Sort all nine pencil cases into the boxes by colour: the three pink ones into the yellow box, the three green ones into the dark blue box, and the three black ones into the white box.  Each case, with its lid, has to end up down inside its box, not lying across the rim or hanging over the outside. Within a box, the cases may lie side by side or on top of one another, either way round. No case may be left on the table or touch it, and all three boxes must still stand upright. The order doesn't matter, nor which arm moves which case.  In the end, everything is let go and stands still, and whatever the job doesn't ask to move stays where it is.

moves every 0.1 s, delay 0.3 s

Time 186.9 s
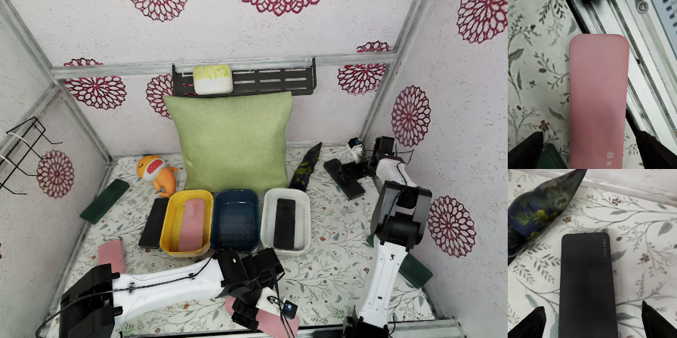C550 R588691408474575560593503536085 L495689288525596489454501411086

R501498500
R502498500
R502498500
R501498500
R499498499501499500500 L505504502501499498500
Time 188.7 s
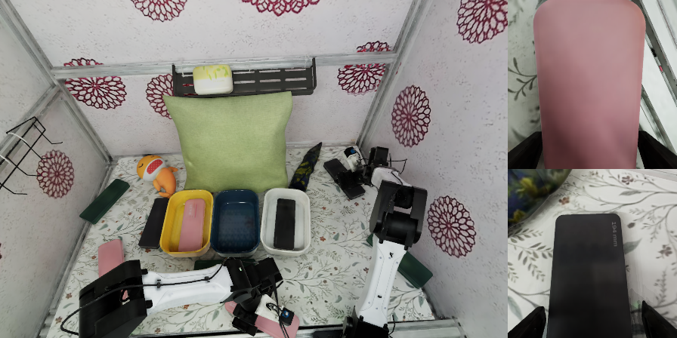C550 R588702407474575561593502538085 L494703287522596485453498412086

R497504499499499501492 L500500501501499500460
R498504499499499501495 L499500501500499500460
R498504499499499501460 L497499500500499501460
R499504498499500501460 L494497499500499502460
R499502497498500501460 L490482498499499504460
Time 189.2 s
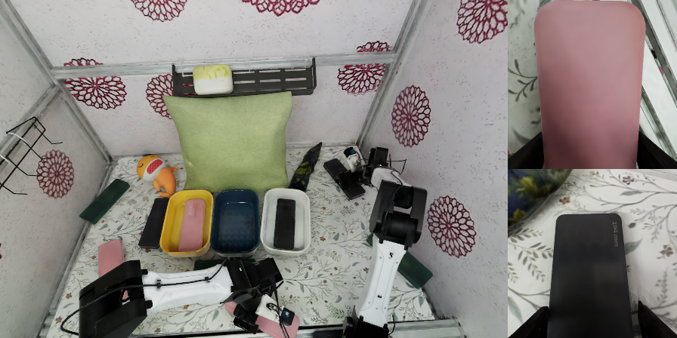C550 R587702407474575561592502538077 L494703287523596486453498412076

R499501496497500501460 L485467496498500506490
R497486493496501501460 L484445501499497505490
R496472491496501501490 L486425507501493502490
R487448484497505499490 L484424527503480497490
R478425478500509496490 L476434544505468496490
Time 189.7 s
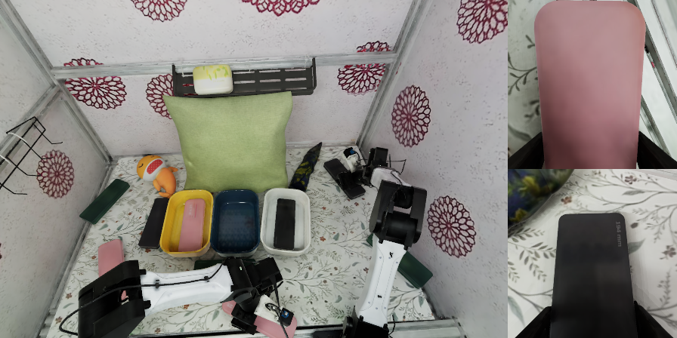C550 R587702407473575560592502539070 L492701286518597484454494412077

R461415469505515494490 L461460561504456497490
R451413466510519493490 L454478568503449498490
R446436459510523494490 L448490567502445499490
R448459458509526496490 L447493566502443499490
R451477454506528497490 L449491566503443498490
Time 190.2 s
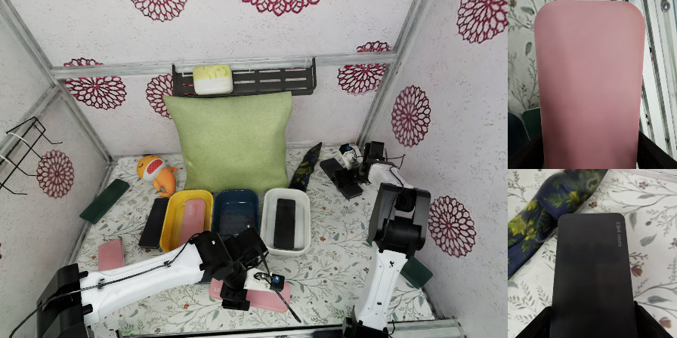C550 R576689398477579557594503534070 L485679298526596495484499401077

R453483452506529497490 L450490566504443498490
R453480452507530496490 L449490567504443498490
R453477453509530497490 L447491566504443499490
R458476459510529499490 L446491566504442499490
R463481461509527501490 L448491567504442500490
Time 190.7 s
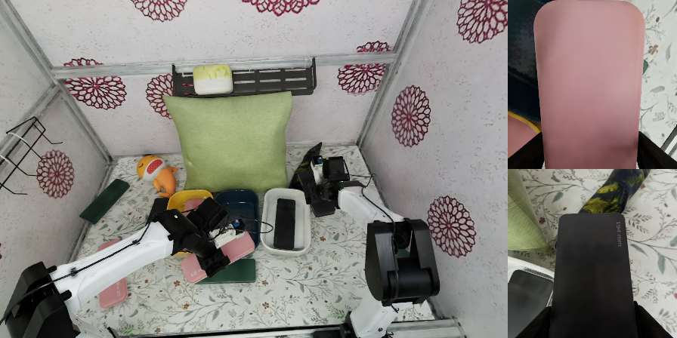C550 R546682373491580559598498518070 L464679322520597513553500415077

R476490474509524503490 L453492564504446499490
R484497484509520505490 L456493558503451499490
R498500494508516505490 L467499545503462499490
R505501501507513504490 L476503536503471499490
R509498505507510502490 L486508521503482499490
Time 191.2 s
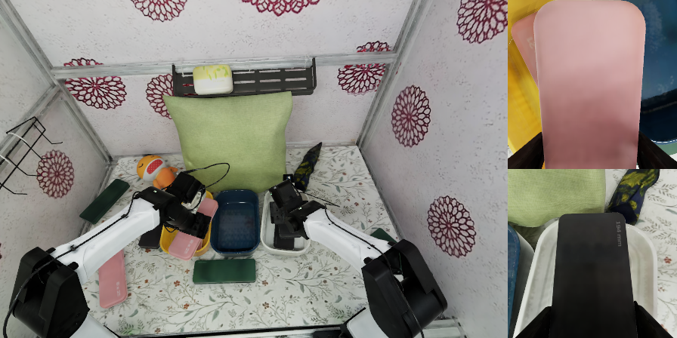C550 R520680355501579562600497501070 L445678345507597524595501470077

R508496505506507500490 L493508515503489499490
R508493505506506499490 L495504511504494500490
R508491506506506499490 L494504506502496501490
R508491506506505499490 L493504504501497502490
R508491505506505499490 L493502504501497502490
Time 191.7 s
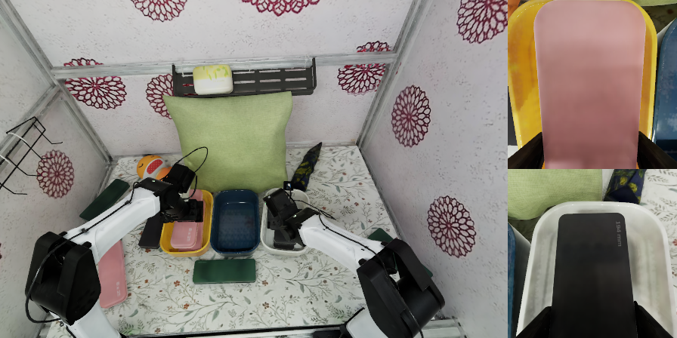C550 R519684352503579561600501493070 L440681355502597526600499498077

R508491505506505498490 L493501504501498502490
R507491505505504499490 L493501504501498502490
R505491504505503499490 L493501504501498502490
R502493503503502500490 L493501504501498502490
R502494501 L493501504501498502490
